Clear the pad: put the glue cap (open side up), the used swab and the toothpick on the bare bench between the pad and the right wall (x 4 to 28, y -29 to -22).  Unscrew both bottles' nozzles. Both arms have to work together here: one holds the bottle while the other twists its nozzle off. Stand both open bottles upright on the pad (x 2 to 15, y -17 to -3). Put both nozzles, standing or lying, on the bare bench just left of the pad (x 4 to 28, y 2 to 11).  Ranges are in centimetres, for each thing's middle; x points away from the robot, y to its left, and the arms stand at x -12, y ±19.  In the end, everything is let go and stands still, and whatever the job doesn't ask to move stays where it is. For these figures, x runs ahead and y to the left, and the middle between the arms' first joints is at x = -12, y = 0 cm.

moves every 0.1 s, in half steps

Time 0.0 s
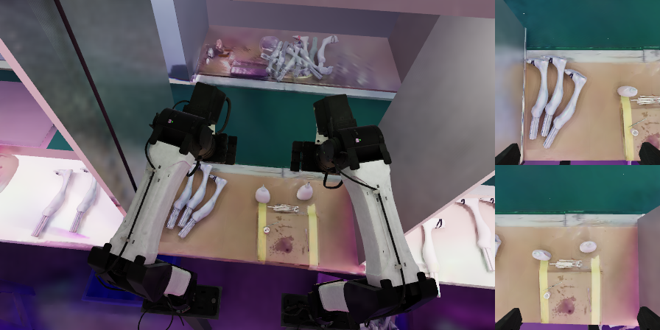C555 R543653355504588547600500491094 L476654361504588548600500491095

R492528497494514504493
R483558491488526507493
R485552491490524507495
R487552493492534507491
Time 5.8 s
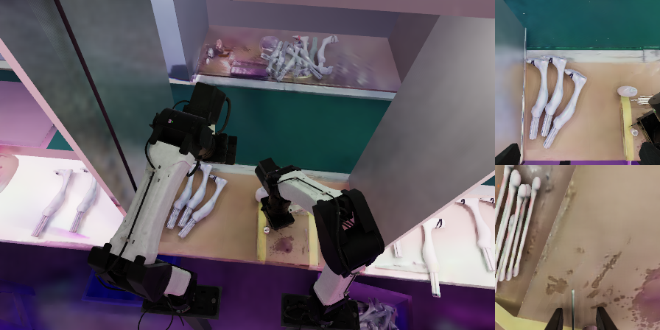C555 R524723344500600495536495407028 L476654361504588548600500491095

R495518510
R495520508
R500500500500500500500
R500500500
R500498502
hold
R500508502500500500487
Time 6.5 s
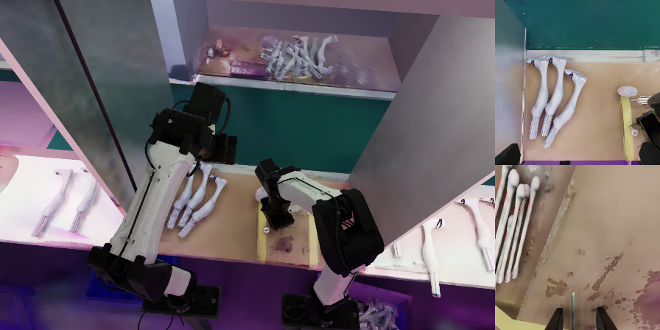C555 R524723344500600495536495407025 L476654361504588548600500491095

R500518502500500500487
R500518502500500500478
R502518500500500500484
R505516492
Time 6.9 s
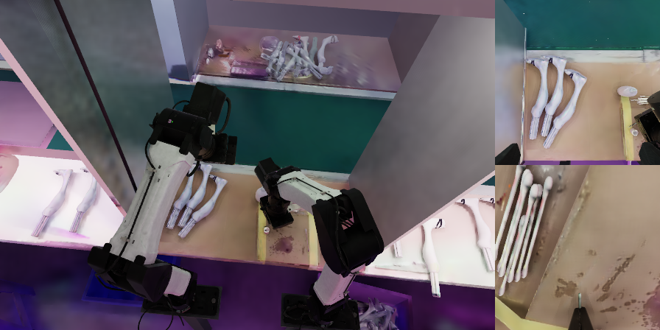C555 R524724346499600497536498407001 L476654361504588548600500491095

R505516490
R505516490
R505516490
R505488490
R505460490
R505440490
R502418500
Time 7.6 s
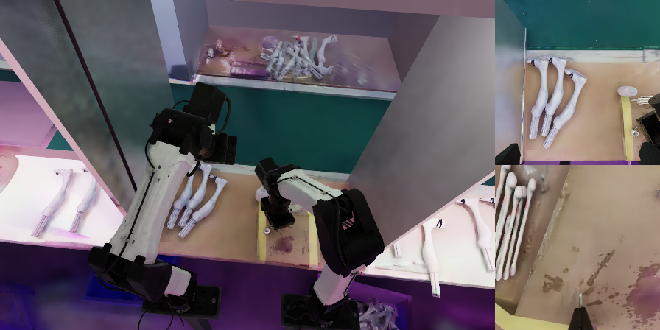C555 R525721344501600493536493407001 L476654361504588548600500491095

R498430506
R498452504
R502474498
R500482502
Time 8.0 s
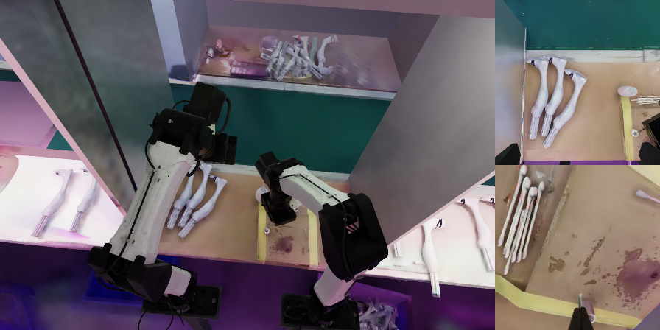C555 R525716343501600493536493407001 L476654361504588548600500491095

R497482508
R497482510506500504500
R497482510506500504500
R497486508504500504500
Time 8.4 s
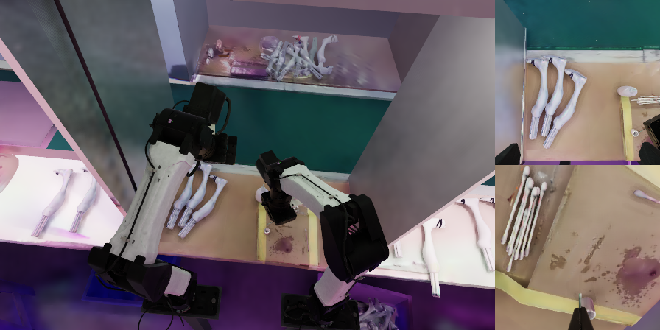C555 R524714344500600494536494407001 L476654361504588548600500491095

R496490506
R498498502
hold
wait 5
R527504506500484500500
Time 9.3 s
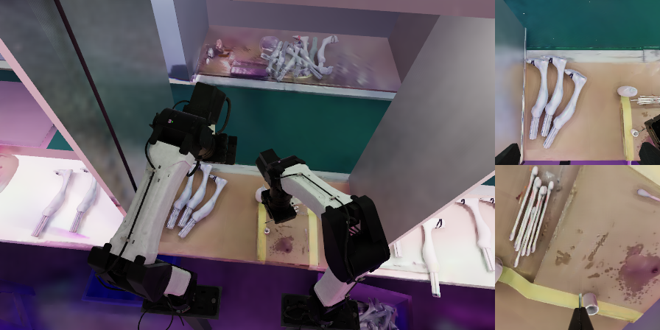C555 R524713345500600495537495407001 L476654361504588548600500491095

R555504516500470500500
R580506522500456500500
R588508522500446500500
R557506510500454500500
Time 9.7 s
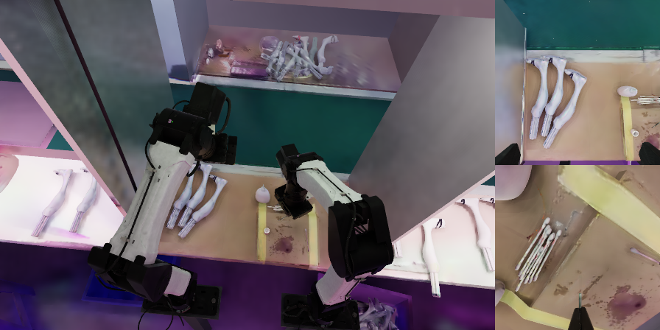C555 R536713349500600495550495414001 L476654361504588548600500491095

R555508512502450500500
R561508516502446500500
R580508522502442500500
R588510526502440500500
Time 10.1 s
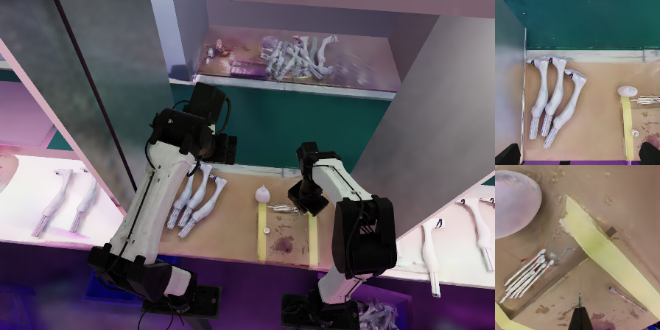C555 R547713351500600495568496427001 L476654361504588548600500491095

R584510530502434500500
R581512536502432500500
R583512540504432500500
R581512540504434500500
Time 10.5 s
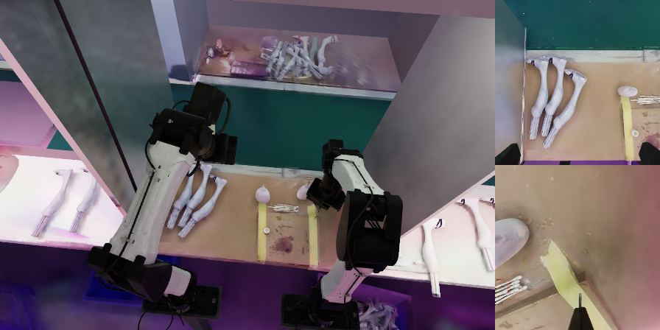C555 R561714354500600494585497448001 L476654361504588548600500491095

R558510532504448500500
R544522529504456500500
R536532524504464500500
R536538524504468500500
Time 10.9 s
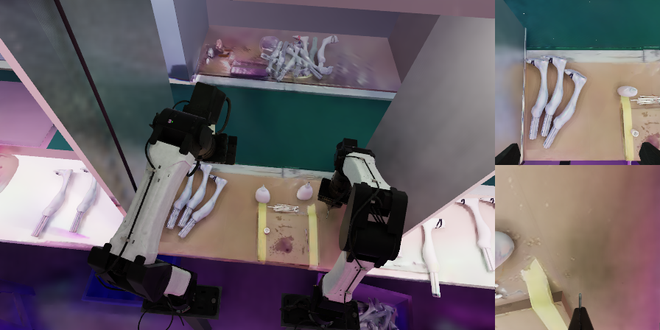C555 R568716357500600495594498466001 L476654361504588548600500491095

R532536522504476500500
R519534519504484500500
R509534515502490500500
R505536512
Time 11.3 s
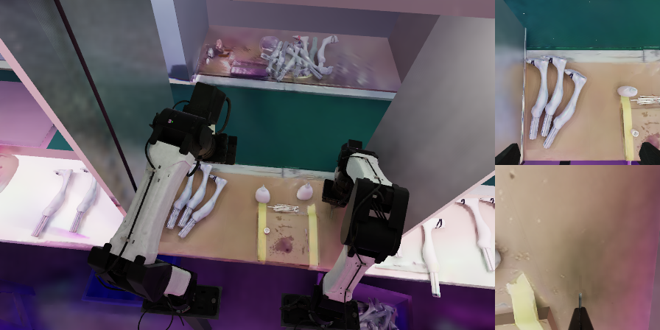C555 R571719359501600497596498474001 L476654361504588548600500491095

R502538506
R502538502
R502538500
R502536502
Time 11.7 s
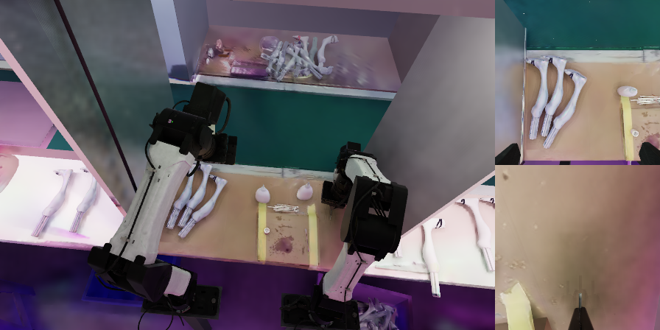C555 R571722359501600497597498475001 L476654361504588548600500491095

R502532502
R502526502
R502522500
R500520500
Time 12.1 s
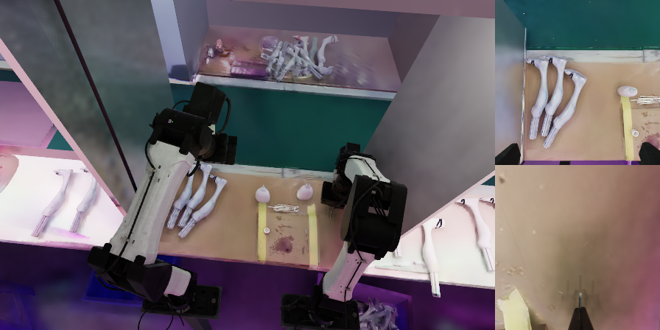C555 R571723360501600497597498475001 L476654361504588548600500491095

R500520498
R500518498
R500510500
R502504502
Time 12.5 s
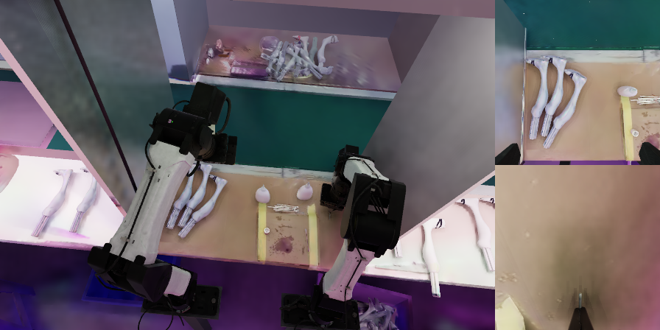C555 R571726359501600496597498475001 L476654361504588548600500491095

hold
hold
hold
hold
hold
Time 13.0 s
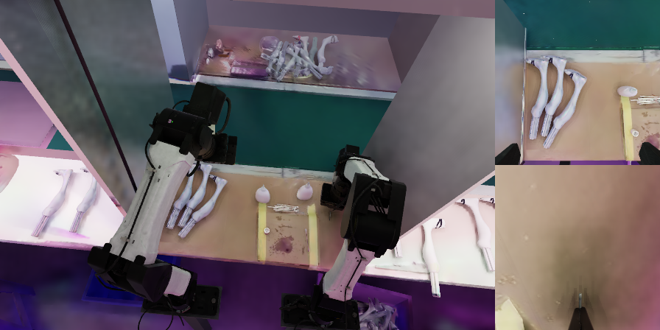C555 R571726360501600497597498474001 L476654361504588548600500491095

R498500498500500500519
R498500498500500500519
R498500498500500500514
hold
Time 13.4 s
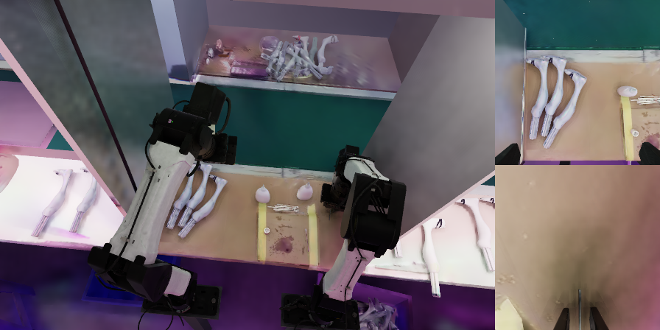C555 R571726359501600496597498474018 L476654361504588548600500491095

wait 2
R500468502
R500436502
R478418479502492500500
R457406459504486500500
R439428434504480500506
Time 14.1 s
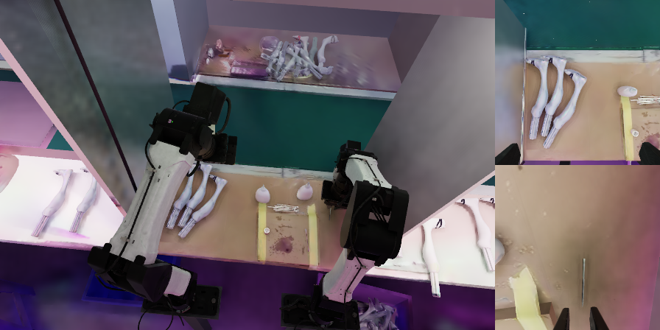C555 R568717357501600498597498477019 L476654361504588548600500491095

R430460421498476500506
R434486416494476500500
R438494424494478500500
R445492436500480500500
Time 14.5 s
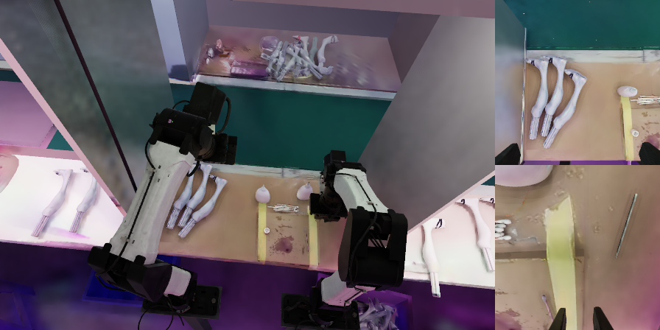C555 R557715344501600496600498490023 L476654361504588548600500491095

R452490445502484500500
R461490457502488500500
R476492472
R482498477500498500500
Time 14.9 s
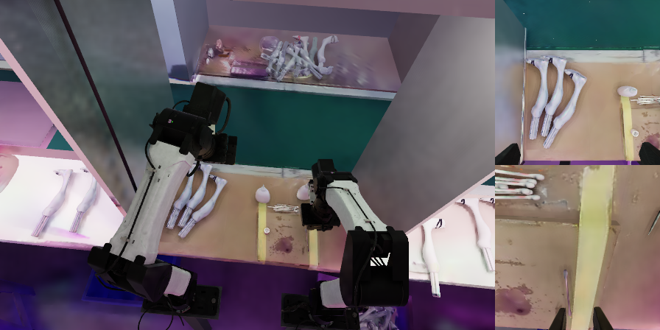C555 R551714338502600497600498499023 L476654361504588548600500491095

R484504479500498500500
R482506479
R483504485
R485502493506500500500
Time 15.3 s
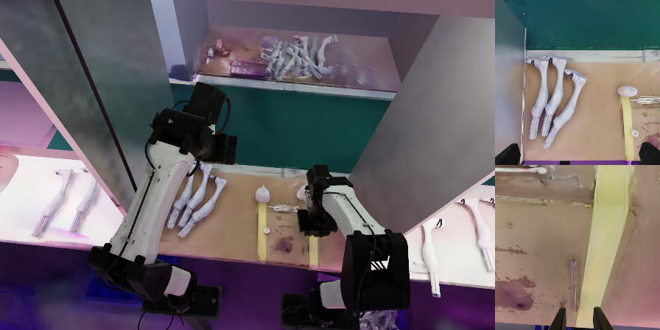C555 R549717334502600494600498501023 L476654361504588548600500491095

R488500497506498500500
R488502497506498500500
R488502495506498500500
R492498499506500500500
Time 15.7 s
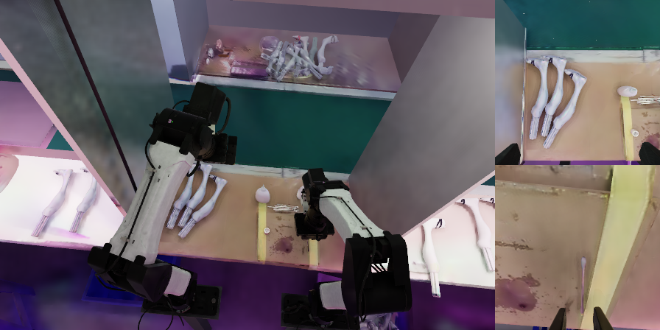C555 R547718332502600494600498503023 L476654361504588548600500491095

R496494502506502500500
R498492506508502499500
R498492506506502500500
R498492504506502500500
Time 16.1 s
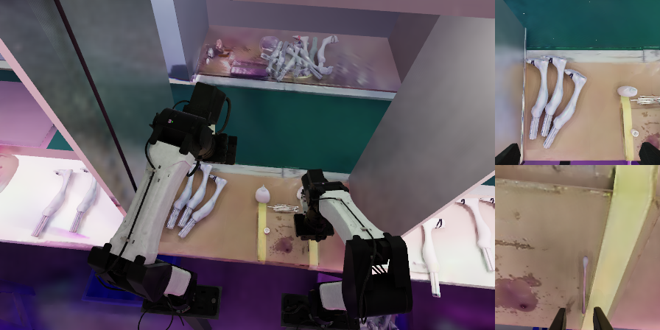C555 R547718332502600495600498503023 L476654361504588548600500491095

R498492504
R498494504
R500496504
hold
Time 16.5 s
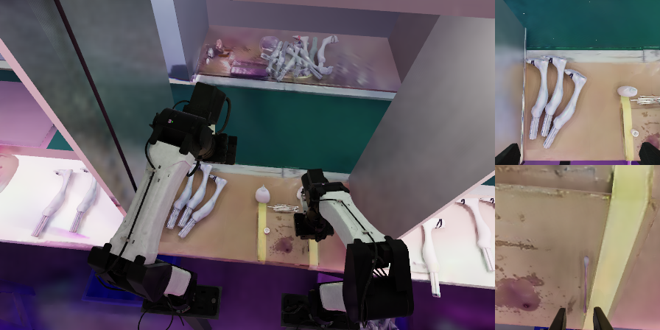C555 R546717333502600497600498502023 L476654361504588548600500491095

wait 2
R502504502
R504510504
R504514504
R506518502
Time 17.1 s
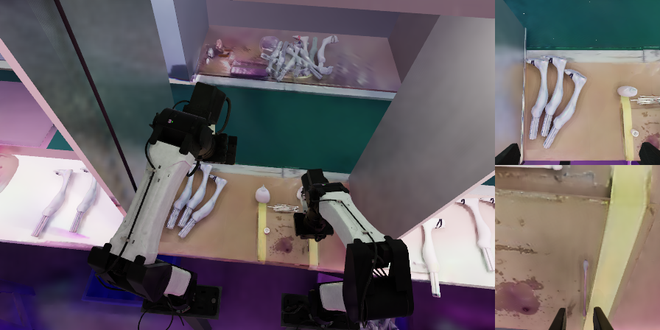C555 R547718333502600498600498502023 L476654361504588548600500491095

R506522502
R506522500
R506524500
R506524500
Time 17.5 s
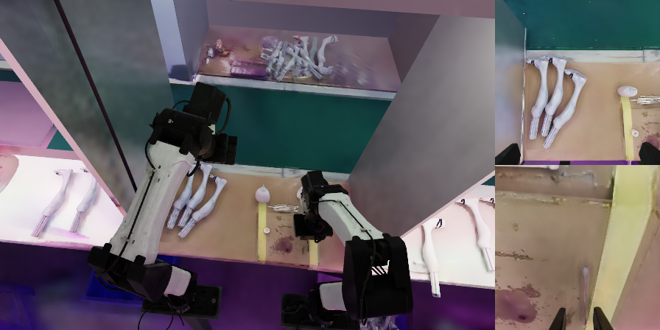C555 R547720334502600499600498501023 L476654361504588548600500491095

R506520500
R506520500
R504520500
R504524498
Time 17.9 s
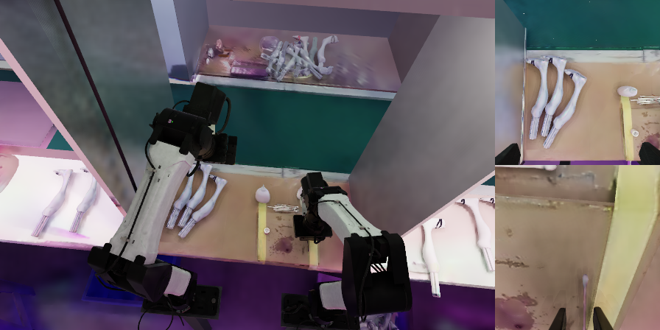C555 R547722334502600499600498501023 L476654361504588548600500491095

R504526498
R504526498
R504526498
R500500500500500500500
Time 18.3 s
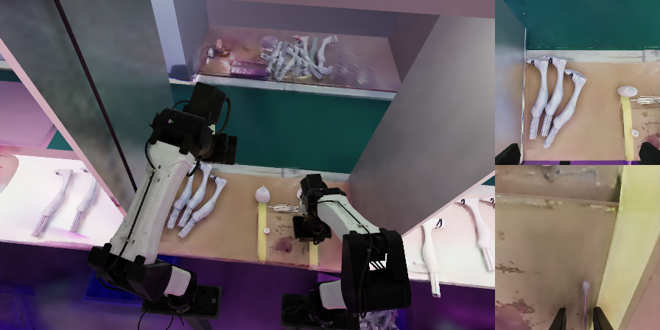C555 R547724334502600498600498501023 L476654361504588548600500491095

R500500500
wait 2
R502506504502500500492
R502512504502500500492
R502512502500500500479
R500512498498500500483
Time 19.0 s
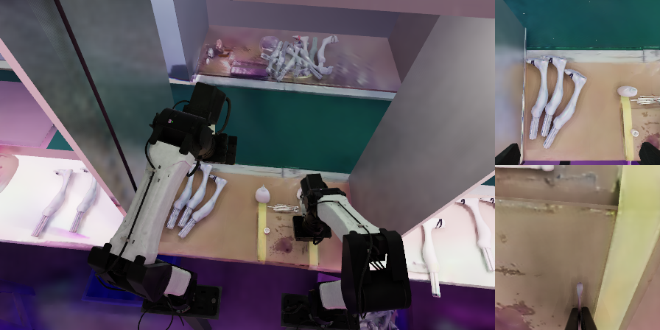C555 R547724334502600499600498501003 L476654361504588548600500491095

R500512496
R502512496
R502512496
R504512496
R502488496
R502464496
R502442498
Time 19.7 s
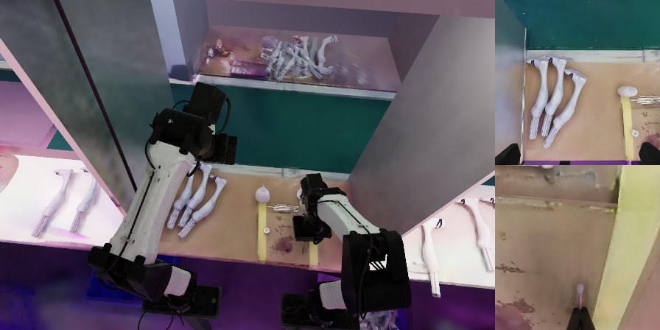C555 R547723334502600499600498501002 L476654361504588548600500491095

R502424502
R502440500
R501466490
R501486484494500500498
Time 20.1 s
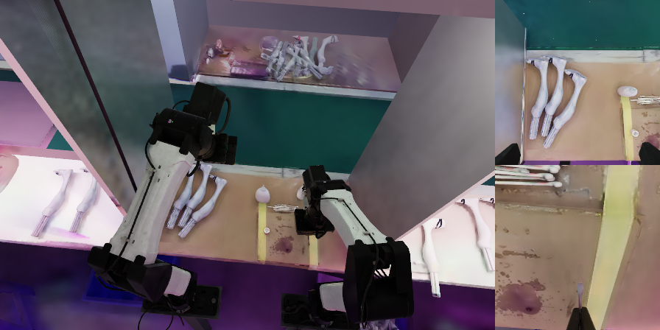C555 R547715335502600500600498501002 L476654361504588548600500491095

R501490488
R502490494
R500488496
R498490498
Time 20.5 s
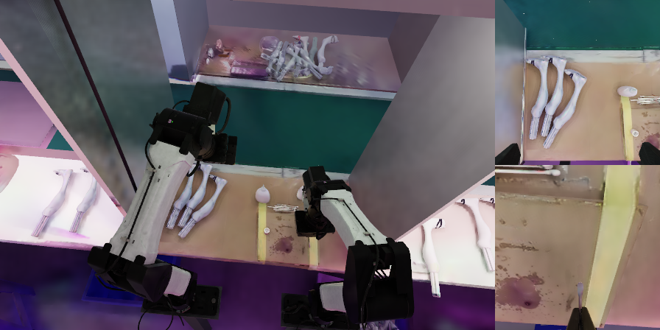C555 R547715334502600499600498501002 L476654361504588548600500491095

R498490502
R498494504
R498496502
hold
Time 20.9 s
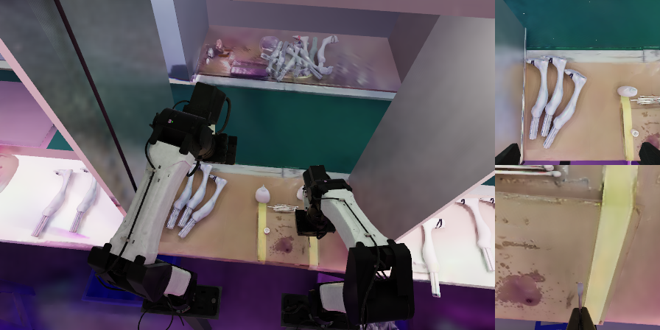C555 R547714334502600499600498501002 L476654361504588548600500491095

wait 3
R519502509500486500498
R537504515500470500498
R554506520498458500498
R556510522496448500498
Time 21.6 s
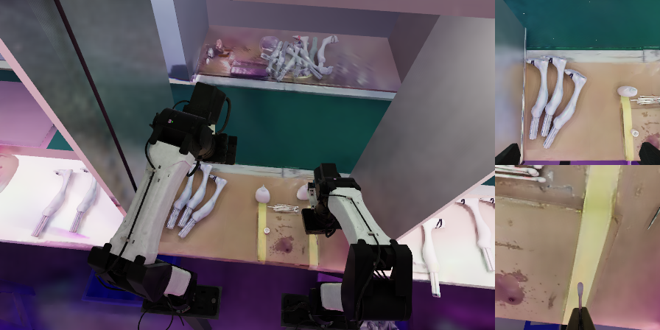C555 R553713336503600499599497510002 L476654361504588548600500491095

R554514522496442500498
R552514522498438500498
R552516524498438502498
R554518526498436502498
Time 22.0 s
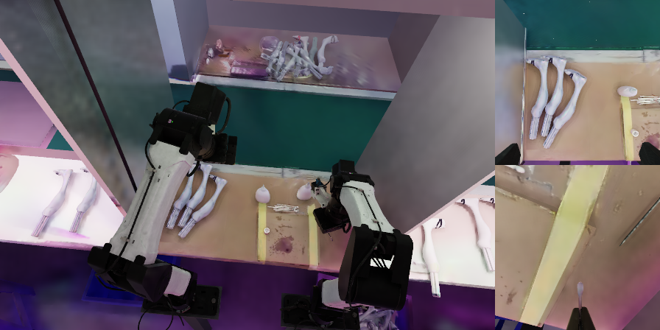C555 R562714339503600498594498535002 L476654361504588548600500491095

R546530523498444502498
R533538518500452502498
R521542515500462502498
R513536509500472502498
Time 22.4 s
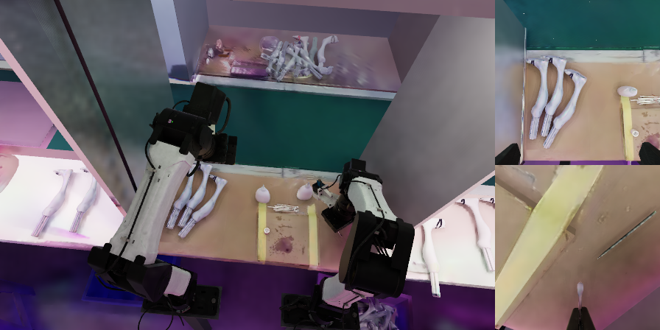C555 R568718342503600500585497553002 L476654361504588548600500491095

R506538502498482502498
R500540496496490502498
R497542490494494502498
R497542490494496502498
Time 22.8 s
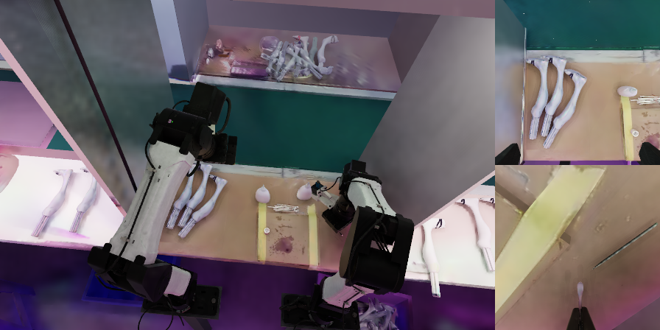C555 R568720343503600501582497557002 L476654361504588548600500491095

R497540490494498502498
R497540490
R497538488494498502498
R497532486494498502498
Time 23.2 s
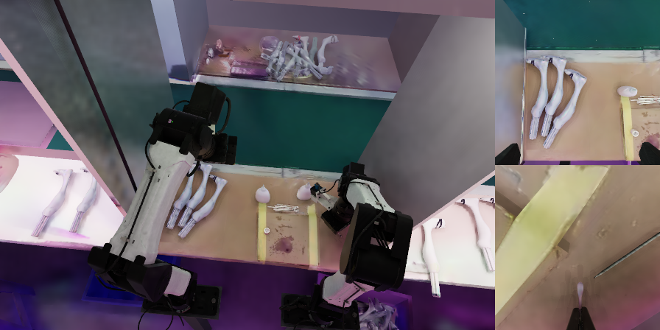C555 R568723343503600501582497557002 L476654361504588548600500491095

R497526486494498502498
R497522488494498502498
R497522486494500502498
R495522484494500502498
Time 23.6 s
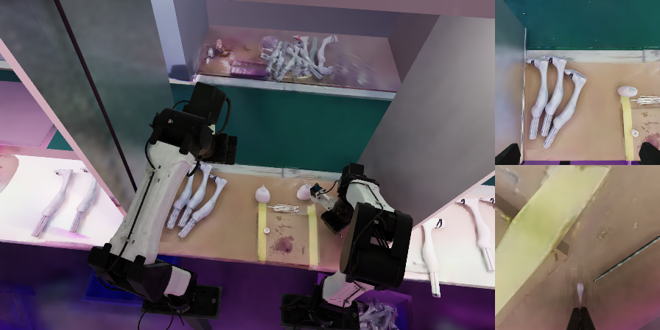C555 R568724344504600501582496558002 L476654361504588548600500491095

R497518486494500502498
R497510492
hold
hold
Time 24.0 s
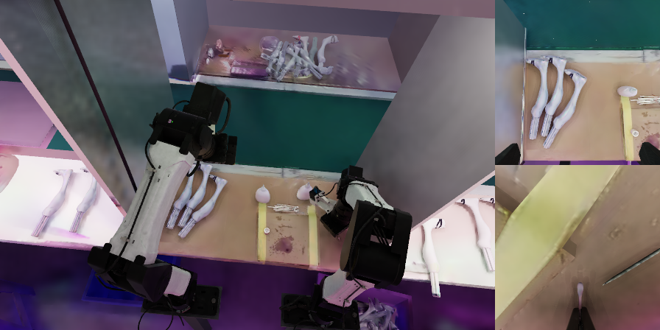C555 R568726342503600499582498558002 L476654361504588548600500491095

hold
hold
R498500498500500502517 L510518505504514494500
R498500500500500502517 L519536511509530489500
R500470500500500502513 L525546512513542485492
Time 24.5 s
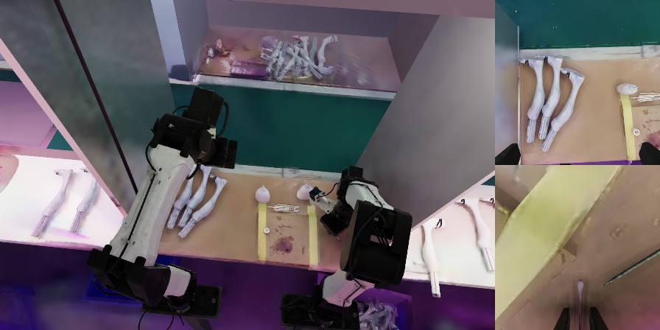C555 R568726342502600499582499558018 L476660361509588546599498485093

R500440500 L531536518519548481492
R500436502 L534512522521540482495
R478428504504514500500 L538512523523544482500
R456432497500526500500 L540518523525548480500
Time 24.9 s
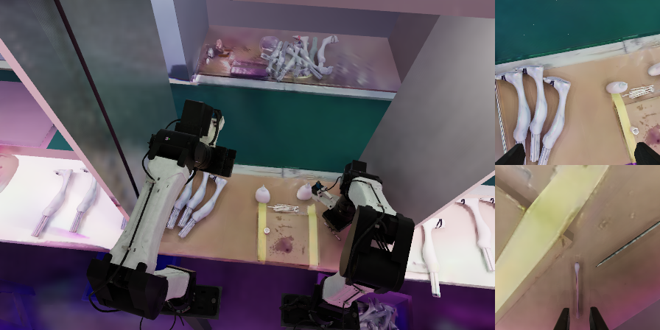C555 R567719342502600499583499556018 L479666363524585547594492467087

R433448493498542500505 L538530521525552478492
R423462495500552500505 L542528521525556478492
R423476493500560500506 L546522523528560476492
R427482493500566500500 L546520521530560476500
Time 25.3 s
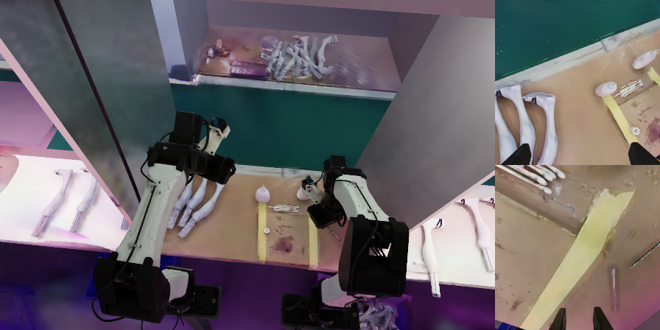C555 R555715342502600498592499540024 L483674365542579545583486446077

R427486493500568500500 L546526521528560474494
R429486493502570500500 L545528519526562474500
R429486495502570500505 L545530519526562474494
R429486495504570500505 L545530515526562474500
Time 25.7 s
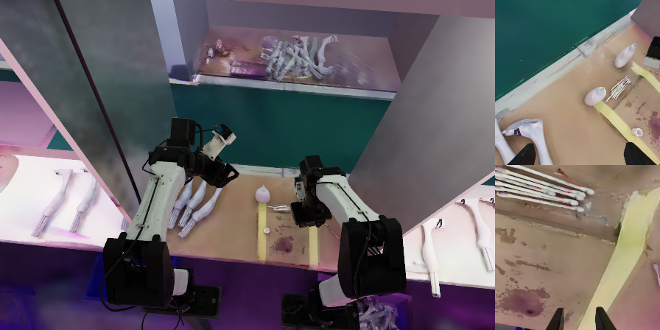C555 R544715341502600496599499514028 L488682368561570537565483426070

R430486497504570498506 L545530511528560474494
R428486499504570498500 L543530509528560472495
R428486503504570498500 L541532507526560472493
R428486507504572498500 L539534507526558472500
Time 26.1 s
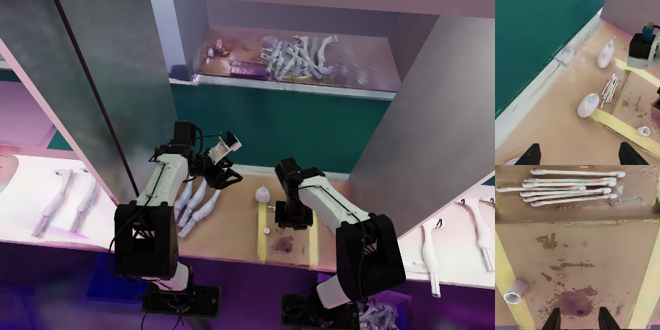C555 R532715339501600496599498486032 L494690371576561523541484410062

R426490509504572498505 L536538503526558472495
R426492507504570500505 L534536504528558470500
R434504509504564500500 L530538504528554470500
R447512512506556500500 L526538498524546472500
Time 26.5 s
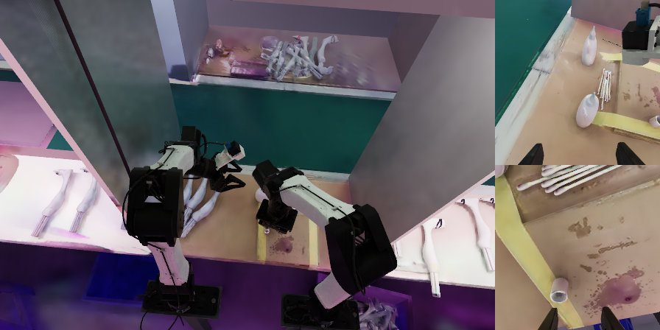C555 R521716338501600494591497459036 L498701373585552507514489402058

R457516515506548500500 L521534490518540475500
R467508518508536499500 L517514489515528479500
R479500518508524499500 L515508489511522479500
R487494517508514499500 L513504487507518481500
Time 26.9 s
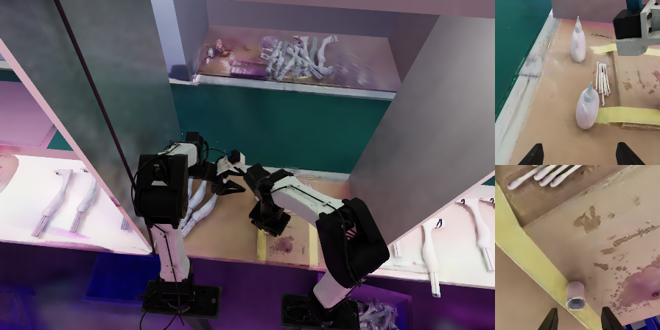C555 R518719338500600493584496446036 L500707373588547499500497400058

R491492517508510499500 L511510487503516482500
R493492515506506500500 L511510487499514484500
R493492515506504500500 L511506485497512484500
R493492515506502500500 L511502487497510486500
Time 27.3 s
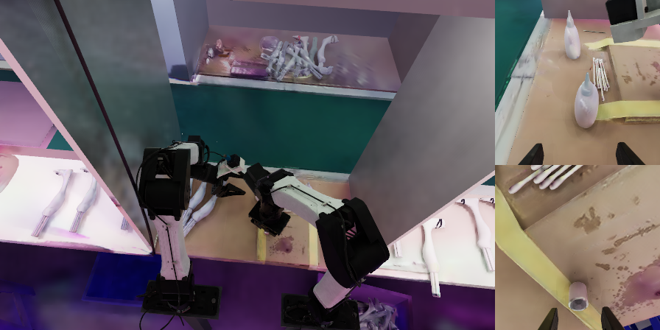C555 R517718338500600494582497443036 L500711373589545494493501400058

R495492512506502500500 L509502487495510486500
R497494510 L509502487493508486500
R500496506 L509500487493508486500
R502498504 L509494485491504487500
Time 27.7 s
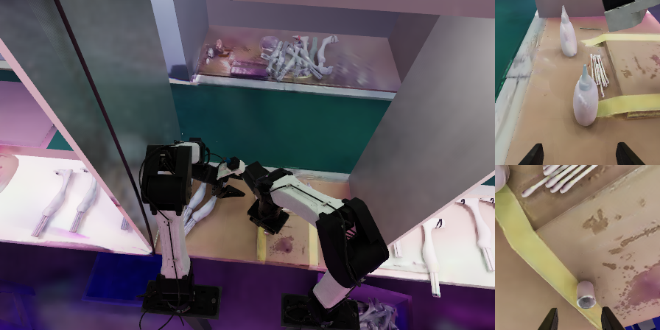C555 R516718339500600496582498443036 L501714373589544491489503401058

L509488487491502489500
L509486489489500489500
L509486489489500489500
L509486489489500489500
